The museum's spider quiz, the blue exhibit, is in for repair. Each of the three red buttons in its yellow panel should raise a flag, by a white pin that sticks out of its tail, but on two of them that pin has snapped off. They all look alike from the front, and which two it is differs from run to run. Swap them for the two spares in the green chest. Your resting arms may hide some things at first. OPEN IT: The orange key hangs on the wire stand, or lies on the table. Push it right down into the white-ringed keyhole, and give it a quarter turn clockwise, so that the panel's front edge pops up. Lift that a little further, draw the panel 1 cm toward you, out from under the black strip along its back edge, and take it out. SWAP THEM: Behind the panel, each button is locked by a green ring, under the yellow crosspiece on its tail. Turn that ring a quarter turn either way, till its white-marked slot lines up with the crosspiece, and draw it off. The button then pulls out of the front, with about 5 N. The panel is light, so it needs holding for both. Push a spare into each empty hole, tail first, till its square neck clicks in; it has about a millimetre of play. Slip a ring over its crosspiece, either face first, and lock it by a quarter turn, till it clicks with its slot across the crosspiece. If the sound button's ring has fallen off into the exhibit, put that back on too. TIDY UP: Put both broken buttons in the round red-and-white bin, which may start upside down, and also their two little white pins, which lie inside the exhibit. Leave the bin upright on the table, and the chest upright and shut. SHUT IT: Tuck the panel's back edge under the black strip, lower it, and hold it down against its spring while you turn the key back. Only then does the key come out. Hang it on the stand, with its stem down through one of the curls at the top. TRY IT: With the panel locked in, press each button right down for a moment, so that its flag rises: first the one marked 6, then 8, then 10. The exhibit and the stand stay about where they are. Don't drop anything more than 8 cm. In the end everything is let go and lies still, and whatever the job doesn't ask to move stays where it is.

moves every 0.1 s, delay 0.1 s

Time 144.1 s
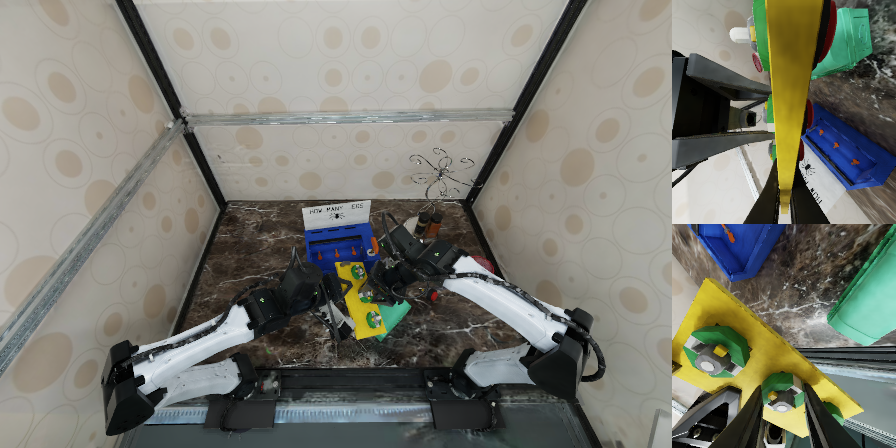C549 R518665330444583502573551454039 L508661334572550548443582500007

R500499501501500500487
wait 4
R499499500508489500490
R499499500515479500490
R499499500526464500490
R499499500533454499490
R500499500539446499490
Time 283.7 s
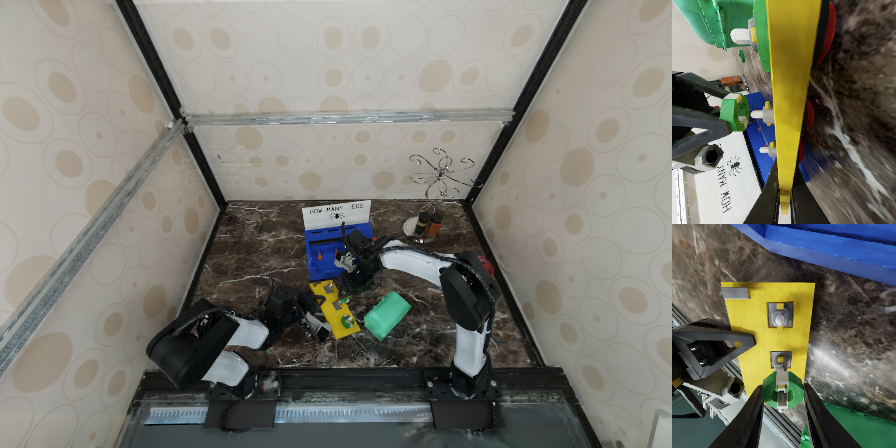C549 R504700345455588483577547542039 L488708345567550555455586478007

hold
hold
hold
hold
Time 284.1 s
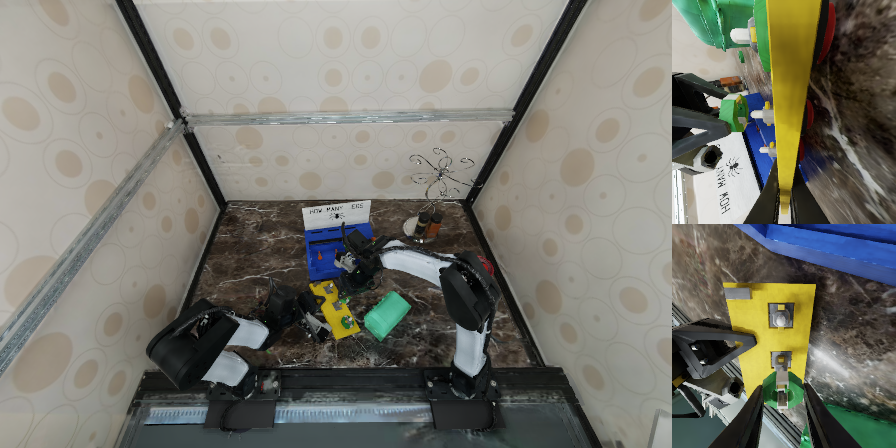C549 R504700345455588483577547543039 L488708345567550554455586477007

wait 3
R499502499 L500501500
R498504499 L500502500
R496507498 L500503501
R494509499500500501490 L500504501
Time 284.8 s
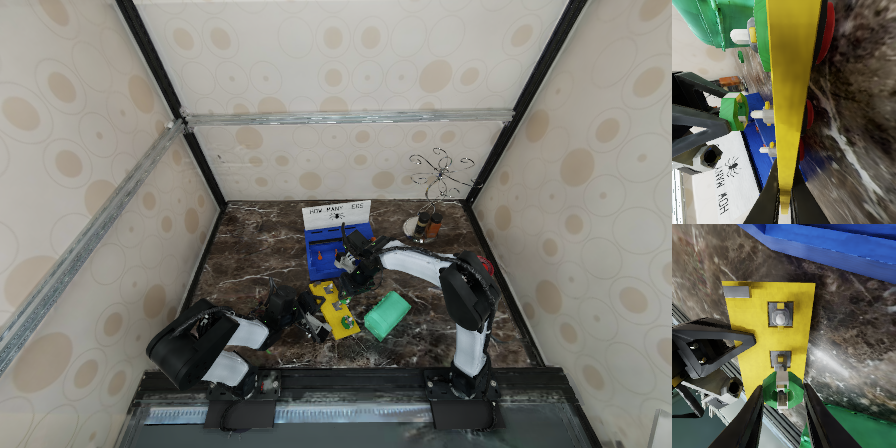C549 R504700345455588483577547543039 L488708345567550554455586476007

R495508500 L500504500
R495508500 L500503500
R494507500 L499503500
R494507500 L499503500
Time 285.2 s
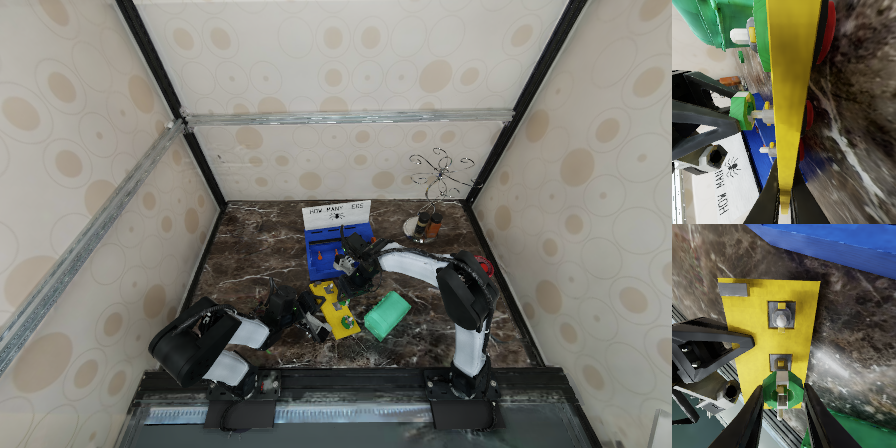C549 R503702345455588483576548544039 L488708345568550554455586476007

R494508499 L499503500
R495508500499502501490 L499503500
R496506500 L498503500
R496504501 L498503500
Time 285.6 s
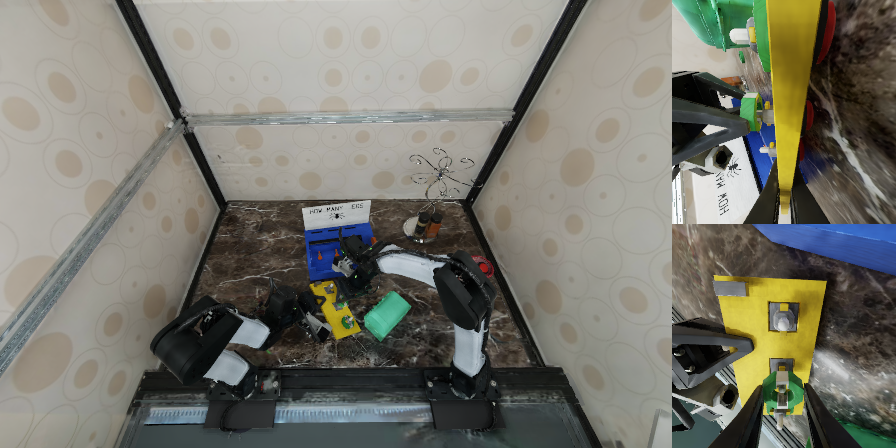C549 R502704344455588483576548544039 L489708345568550554455586477007

R496502501 L498503500
R497501501 L498503500
R497501500 L498503500
R498501500 L498503499
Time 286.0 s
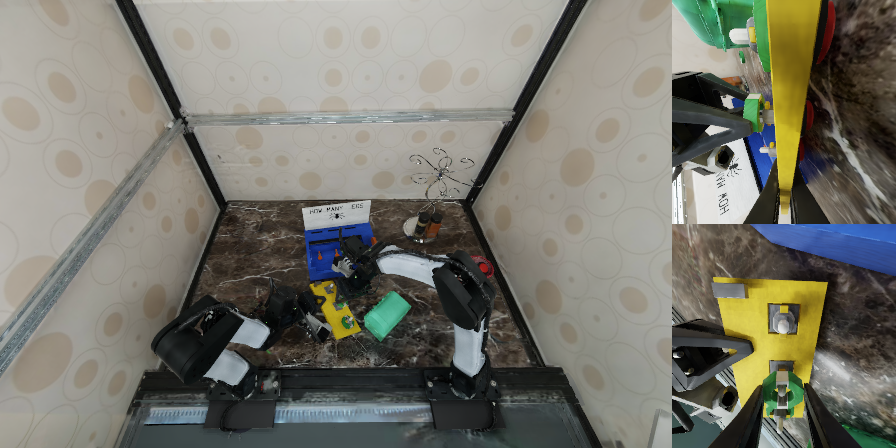C549 R502705344454587483576548544039 L489708345568549554456587477007

R498501500 L498503499
L498503499
L499503499
L499502499
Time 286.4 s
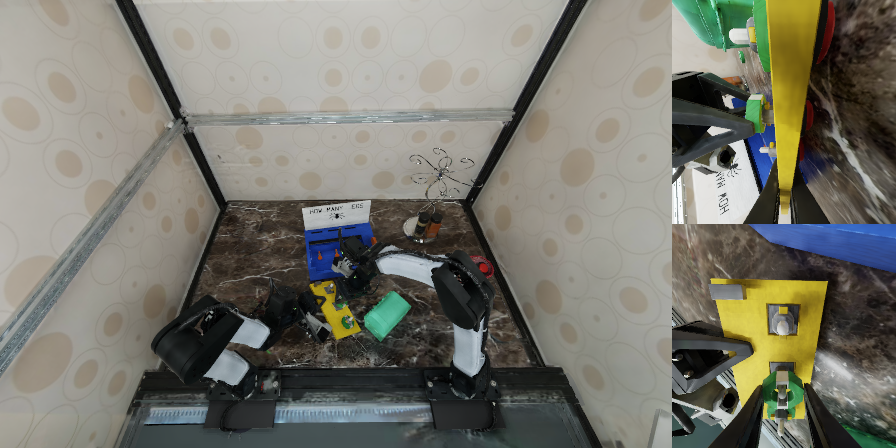C549 R502705344454587483576549543039 L489708345568549554456587477007

L499502499
L499502499
L499502499
R499500500 L499502499
R499501500 L499502499
R499502500500500499490 L499502499
R499503500 L499502499
R499503500 L499502499
R499502500500501499490 L499502499
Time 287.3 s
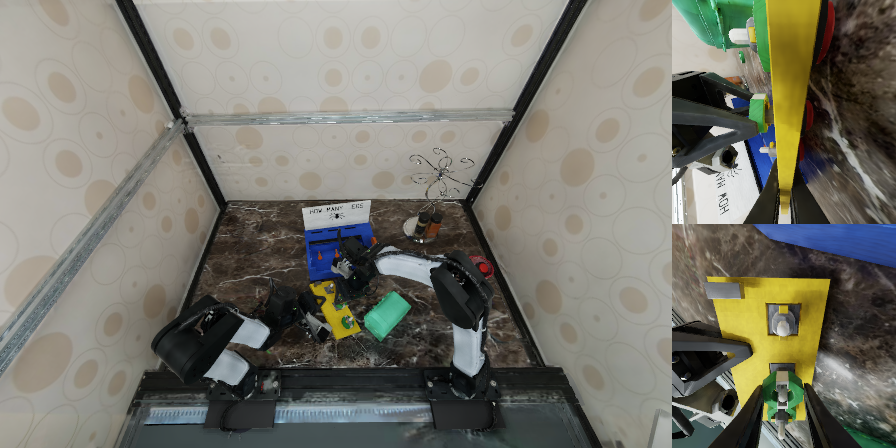C549 R501706344454587482576549542039 L489709345568549554456587477007

L499502499
L499502499
hold
hold
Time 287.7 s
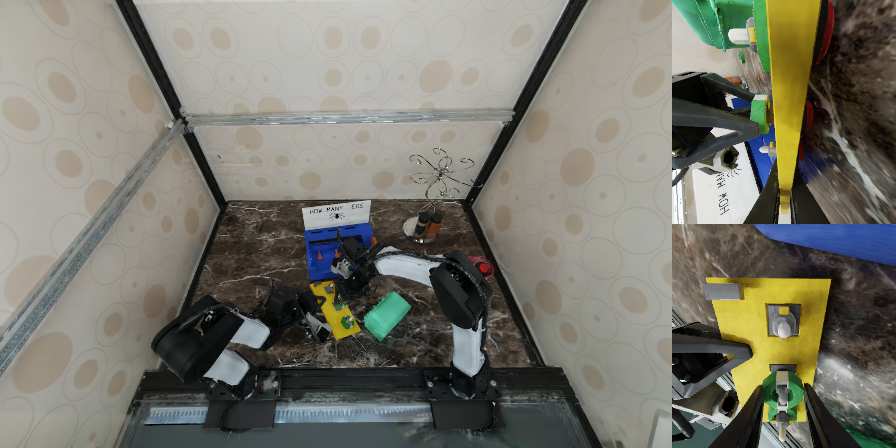C549 R501706344454587482577549542039 L489709345568549554455587477007

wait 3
R499502500
R498505500
R497507499
R497508499
R497507499
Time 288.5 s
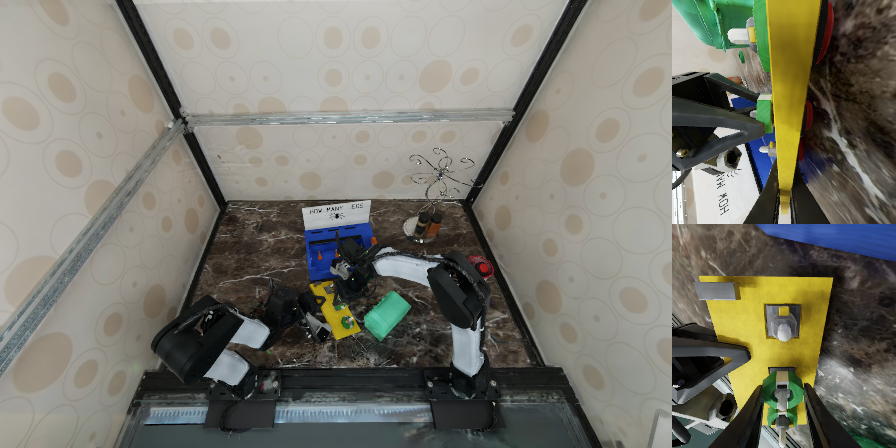C549 R500708343455588482577548542039 L489709345568550554455586477007

R497507499499500501490
R497507498
R498506499
R499504499
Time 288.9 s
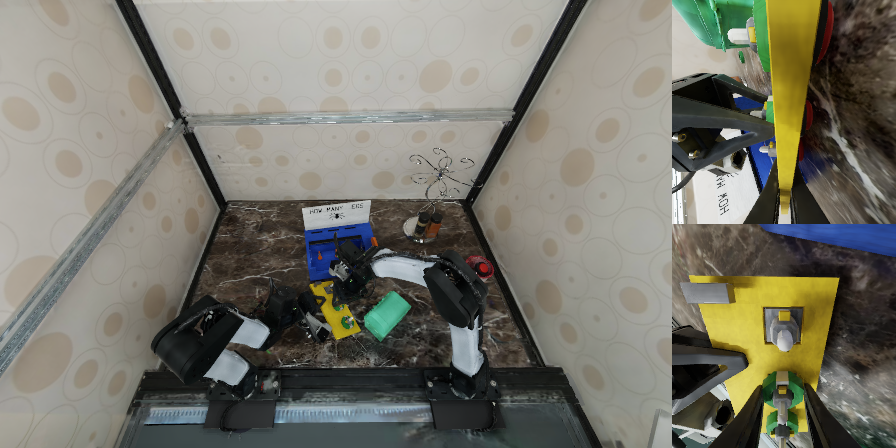C549 R499709343455588482577548542039 L488709345568550554455586477007

R500503499
R500502499
R500502499
R500502499
R500502499
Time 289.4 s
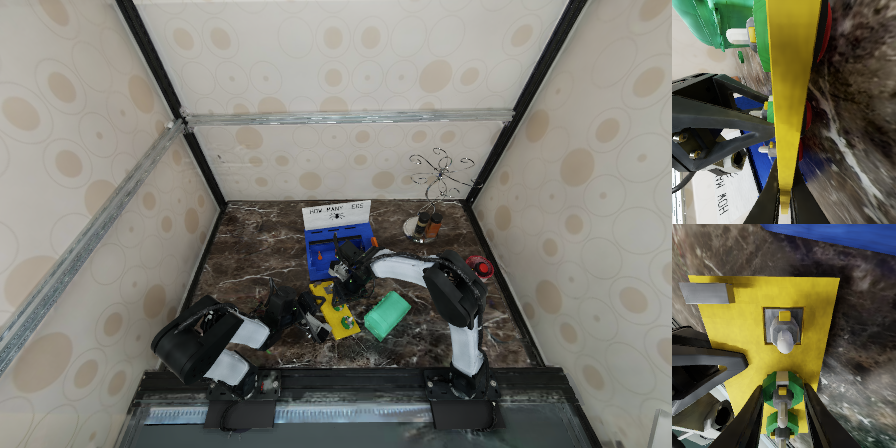C549 R499710343455588482577548542039 L488709345568550554455586477007

hold
hold
hold
hold
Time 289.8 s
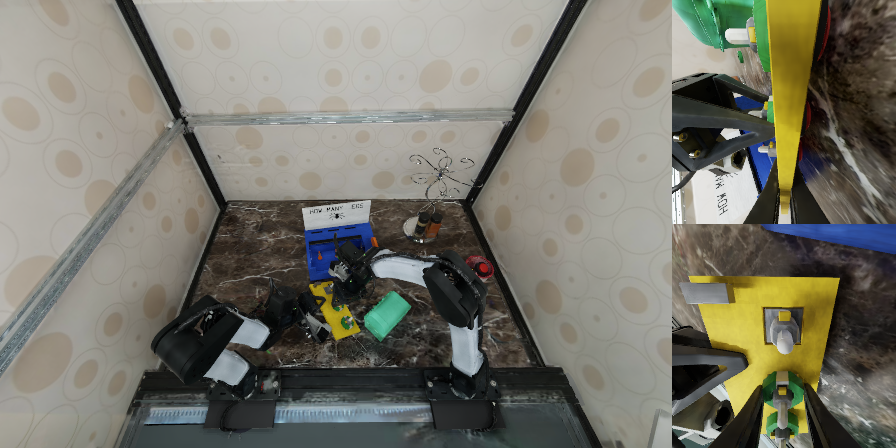C549 R499710343454587482577549542039 L488709345568550554455586477007

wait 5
R501501499498504498490
R501501499496508497490
R501501499493514496490
R501501499490518494490
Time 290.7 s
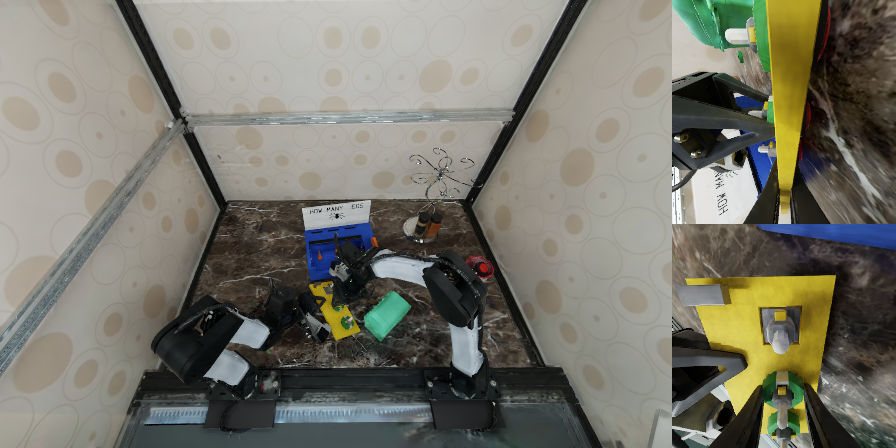C549 R499710343454587482579549537039 L488709345568550554455586477007

R501501499489521494490
R501501499488522493490
R501501500488523493490
R501501500488524492490
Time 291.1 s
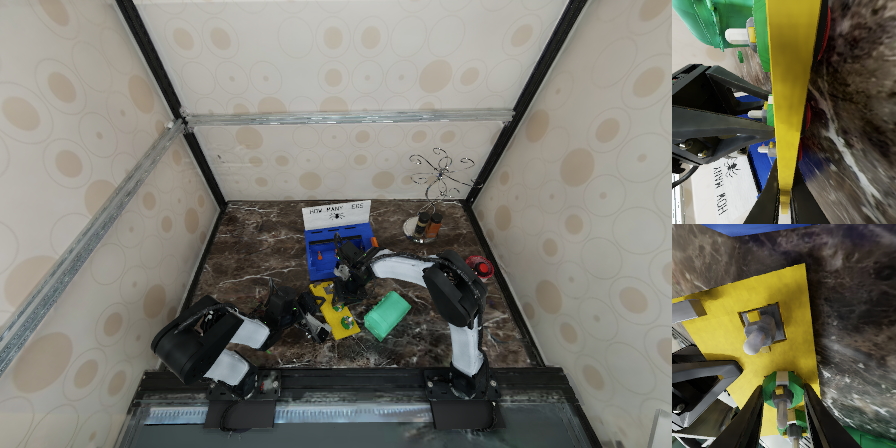C549 R499710343455587481586548517039 L488709345568550554455586476007

R500501500488524492490
R501501500487524492490
R501501500487525491490
R501501500487525491490
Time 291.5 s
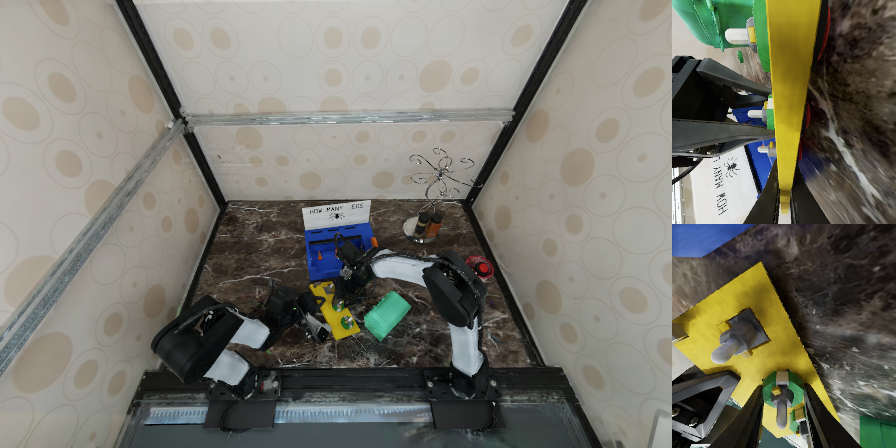C549 R500710343455587481589545495039 L488709345567550554455586476007

R500500500487525491490
R500500500487524491490
R500500500487524491490
R500500500488524491490
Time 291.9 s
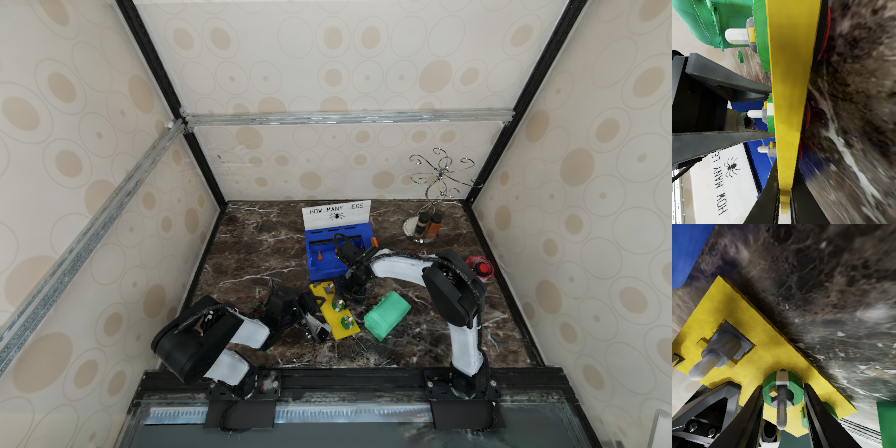C549 R500710343456588480588537470039 L488709345567550554455586476007

R500500500488524491490
R501500500488524491490
R501500500488524491490
R501500500487524491490
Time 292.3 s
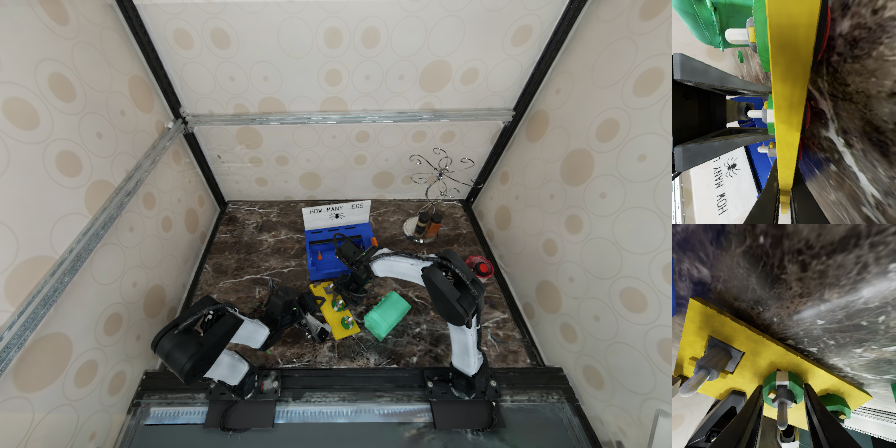C549 R500710343457588479579526445039 L488709345567550554455586476007

R500500500487524491490
R500500499487525491490
R502500501487525491490
R502500502487525491490
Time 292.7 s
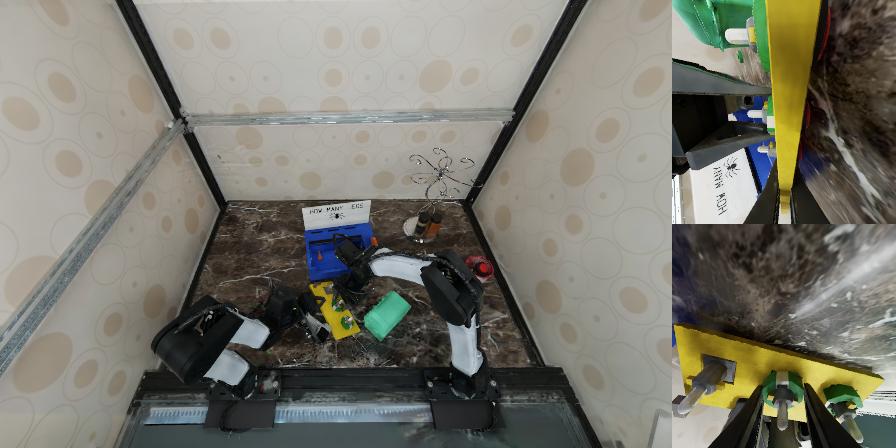C549 R500710342457588478565513426039 L488709345567550554455586476007

R502500501489522492490
R502500501490519492490
R502500501493514494490
R502500501496508495490
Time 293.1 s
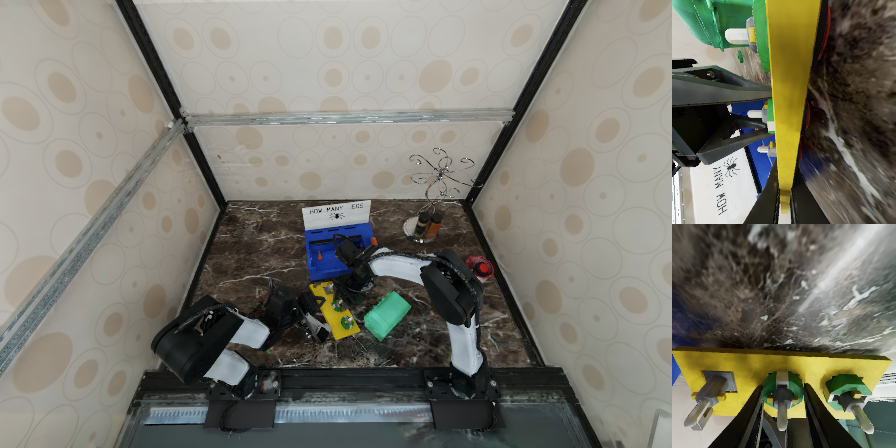C549 R500711342457588477550502413039 L488709345567550554455586476007

R502500501498505496490
R502500501499503497490
R502500501499502497490
R502500501
